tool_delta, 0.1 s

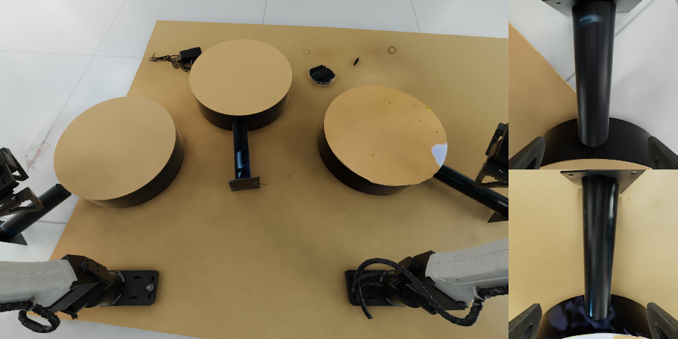R 507 459 209, 8 99 -9, -61 -2 -79, 94. L -505 467 162, -1 100 -4, -68 2 73, 93. Camera 572, -1 91 41, 100 1 0

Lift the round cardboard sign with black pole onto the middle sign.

R484504485503488458501 L497496483498496543501
